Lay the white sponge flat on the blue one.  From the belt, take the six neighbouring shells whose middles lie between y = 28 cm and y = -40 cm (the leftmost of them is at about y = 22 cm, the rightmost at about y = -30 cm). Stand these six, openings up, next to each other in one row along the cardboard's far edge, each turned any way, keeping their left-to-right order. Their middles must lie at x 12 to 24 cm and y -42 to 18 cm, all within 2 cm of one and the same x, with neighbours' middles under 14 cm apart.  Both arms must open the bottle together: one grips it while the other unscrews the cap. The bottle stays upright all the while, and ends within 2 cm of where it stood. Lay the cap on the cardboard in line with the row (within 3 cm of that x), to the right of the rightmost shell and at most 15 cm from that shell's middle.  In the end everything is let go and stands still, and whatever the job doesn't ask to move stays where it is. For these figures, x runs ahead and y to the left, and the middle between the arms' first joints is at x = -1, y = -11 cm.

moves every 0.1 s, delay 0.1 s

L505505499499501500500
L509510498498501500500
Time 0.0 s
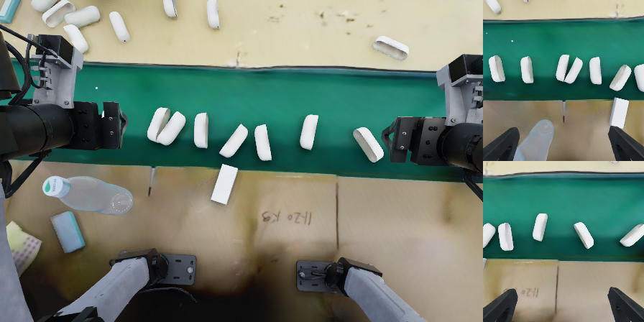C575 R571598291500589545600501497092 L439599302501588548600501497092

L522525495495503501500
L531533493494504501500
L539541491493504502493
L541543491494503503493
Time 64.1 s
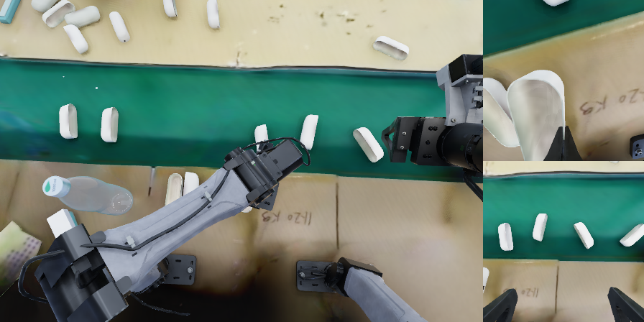C575 R571598291500589545600501497092 L509657274506600500597494475000

L488536505506487509500
L493535508505492506500
L497528509505495504500
L498524508505496503500
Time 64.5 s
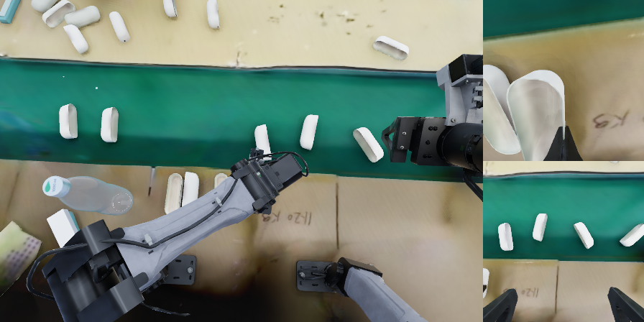C575 R571598291500589545600501497092 L506664274499600503599502486000

L497519507504497503500
L496517506504497504500
L495515505503497504500
L494514504503497504500
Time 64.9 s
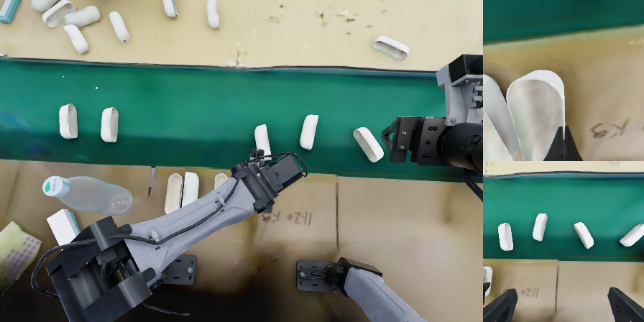C575 R571598291500589545600501497092 L507666275500600504599500486000

L494513503503497505500
L494513503502497505500
L495510503502498504500
L497506502
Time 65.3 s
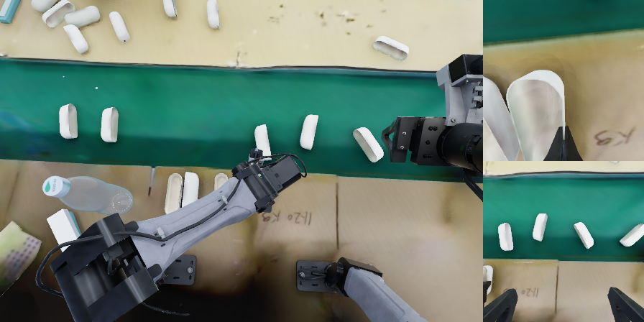C575 R571598291500589545600501497092 L506669275498600505599503488000

L499502501
hold
hold
hold
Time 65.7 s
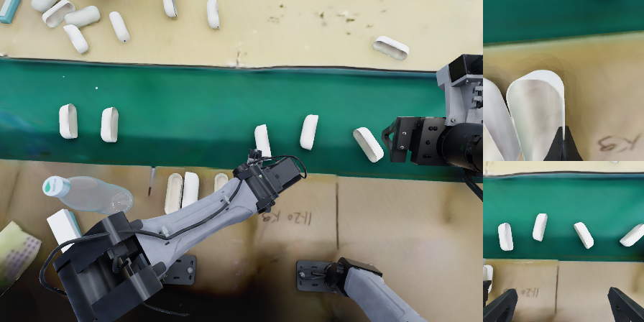C575 R571598291500589545600501497092 L505669275497600507599504489000

hold
L499501500500500500522
L499501500500500500522
L500500500500500500515
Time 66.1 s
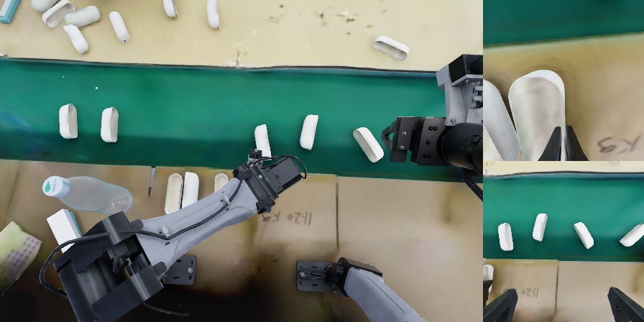C575 R571598291500589545600501497092 L505670276497600507599504489014

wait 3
L501494500
L501490500
L501477500
L501464499
L494455500499500499500
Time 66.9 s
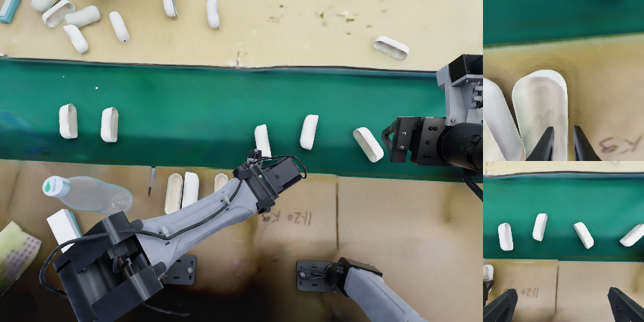C575 R571598291500589545600501497092 L505668276496600507599505489021

L485452499498500499500
L463461499495499499500
L445471501493498500500
L429484501490498500500
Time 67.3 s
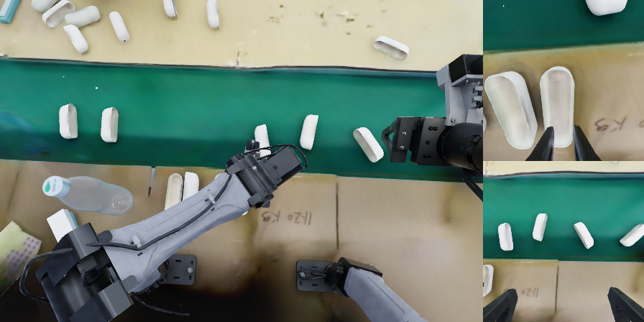C575 R571598291500589545600501497092 L502658279497600508600503492021

L420495496487500500500
L418501493486502499500
L421501494486504497500
L430500494488506496500
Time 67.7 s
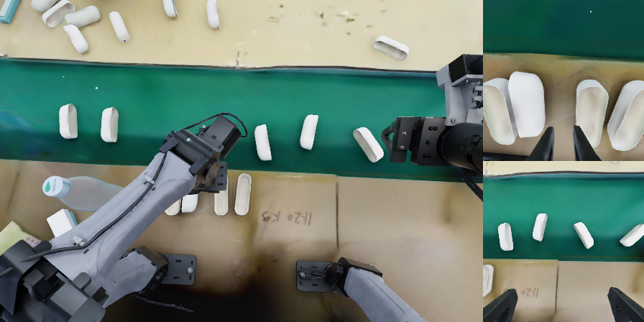C575 R571598291500589545600501497092 L475658284495600498600505502021

L437499494489507495500
L456498491491508495500
L470498489492508495500
L488498489493508496500
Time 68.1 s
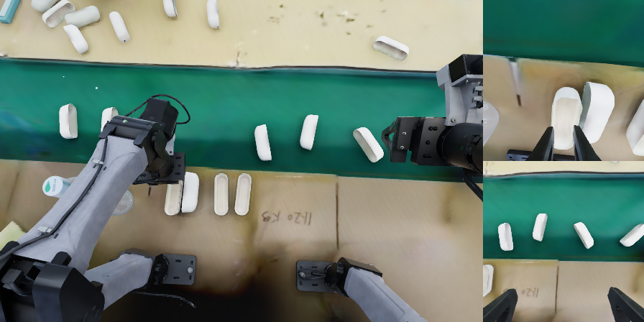C575 R571598291500589545600501497092 L454658286496600491600505505021

L498498489494507496500
L502498490495505496500
L502497491496503496500
L502497491496502496500
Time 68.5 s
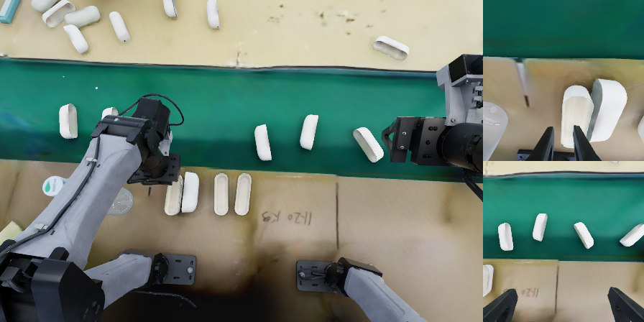C575 R571598291500589545600501497092 L452658286496599489600504500021

L502497491496502496500
L503497493497501497500
L503498495
L502498498
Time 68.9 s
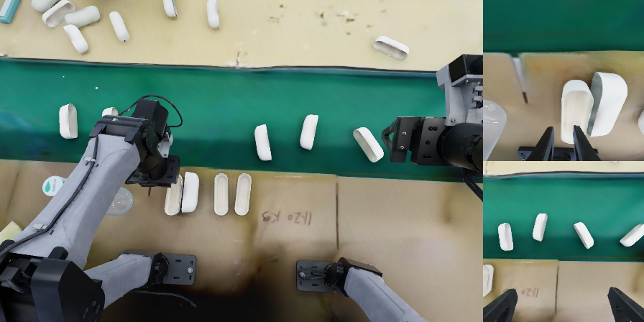C575 R571598291500589545600501497092 L452658284498599486600502498021

L501498500
hold
L500498502
L500499502
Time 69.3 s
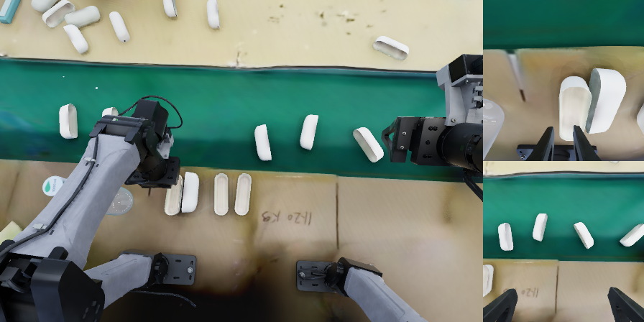C575 R571598291500589545600501497092 L453658283499599485600501498021

L500499502
L500499502
L500499502
L500499502
L500499502
L500499502
L500499502
L500499502
L500499502
L500499502
L500499502
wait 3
L499503500
L498507500501501500500
L497515499
L496523498500502500500
L496529496
L496531498
L497529499
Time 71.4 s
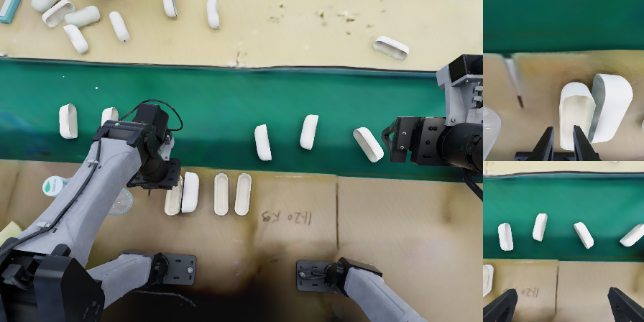C575 R571598291500589545600501497092 L452662283499599487600501498021

L498527499
L498522498
L498517497497502500500
L498514496497501500500
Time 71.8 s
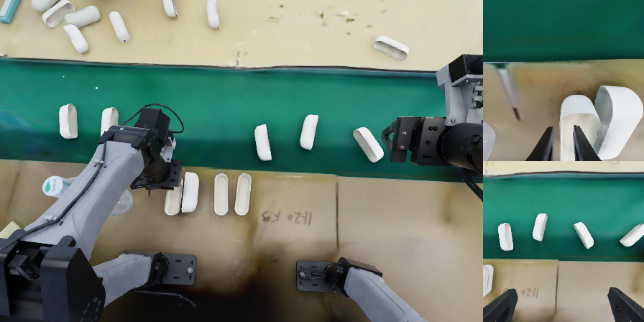C575 R571598291500589545600501497092 L452666284499599489600500498021

L498513494496501500500
L498513493496501500479
L497513492496501500479
L498511493496501500492
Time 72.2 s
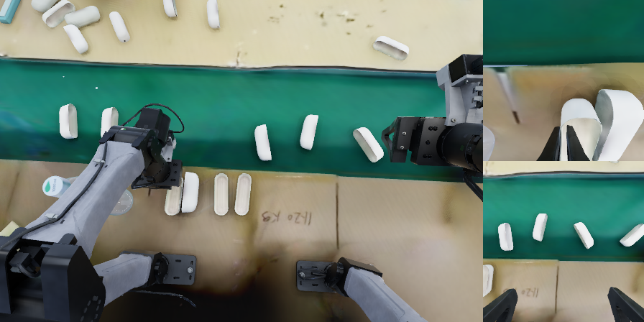C575 R571598291500589545600501497092 L452666285499599489600500497004

L499510494496501500500
L499510494496501501500
L499510494496501501500
L499506494497501501500
L499502494496501501500
L496498495496501500500
L493494497496501500500
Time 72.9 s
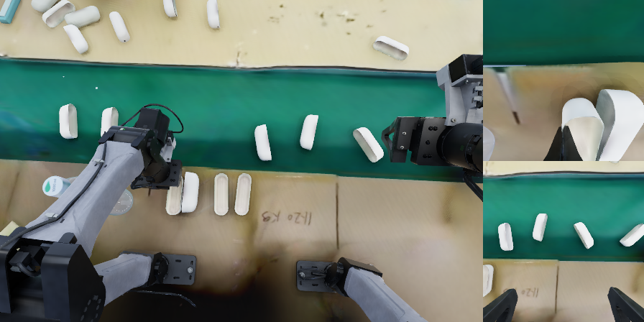C575 R571598291500589545600501497092 L452667285500599489600500497000

L487494500496502499500
L483494503497502499500
L485498503497503499500
L489501502497503499500
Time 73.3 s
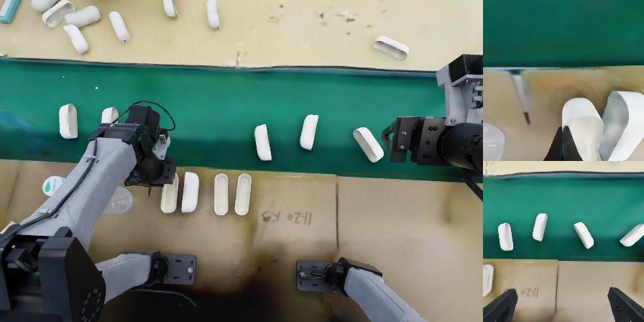C575 R571598291500589545600501497092 L448666286501599488600499498000

L495504500497503499500
L498505501498503499500
L498505501
L498506501
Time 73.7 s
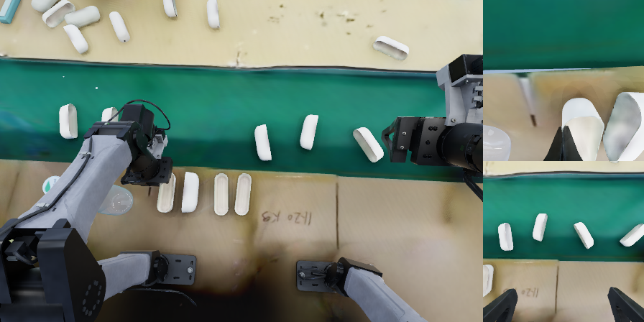C575 R571598291500589545600501497092 L447667286502599487600498496000

L498506501
L499506501
L499506501
L499506501
L499506501
L498506501
L498506501
L499506501
L499503501
L499499501
L499500501
hold
L499500500499500501522
L499500501499500501522
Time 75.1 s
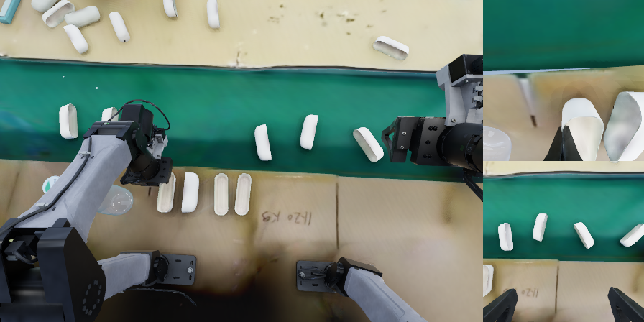C575 R571598291500589545600501497092 L446667286502599487600497495003

L499500501499500501515
hold
L499498501
L499498501
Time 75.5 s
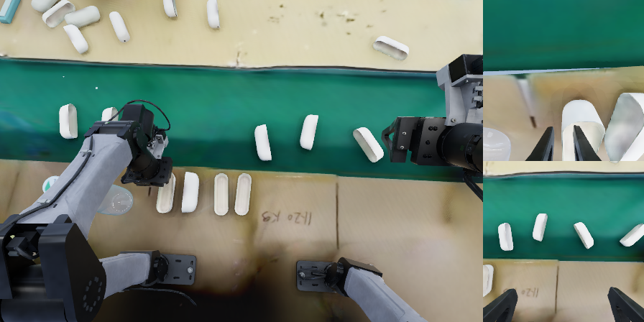C575 R571598291500589545600501497092 L446667286502599486600497495021

L500495500
L500493499
L500485498
L500479496
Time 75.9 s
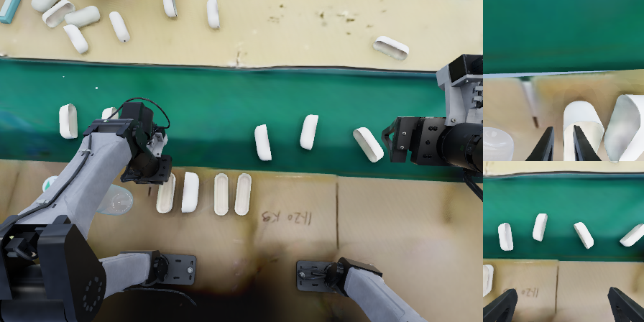C575 R571598291500589545600501497092 L446666287501599487600498495021

L501473495
L501470493
L507473490500500495500
L512477488502499491500
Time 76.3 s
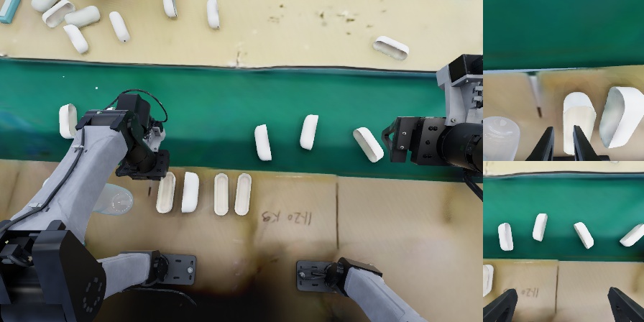C575 R571598291500589545600501497092 L446660289501599487600498495021

L523487486505498483500
L531494486508497477500
L537501485509496473505
L540505488510496471505
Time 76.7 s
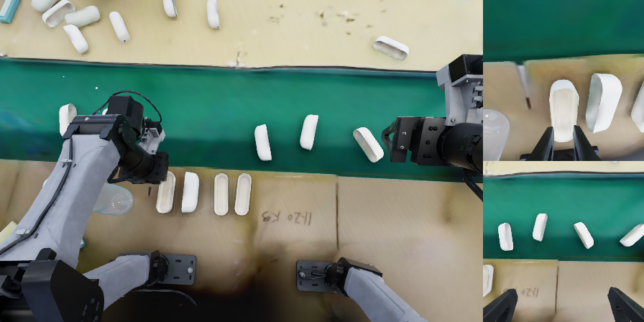C575 R571598291500589545600501497092 L451656285513599490599486498022

L535503496511497475500
L529501502511498479500
L520498505510499485500
L513497505508499490500
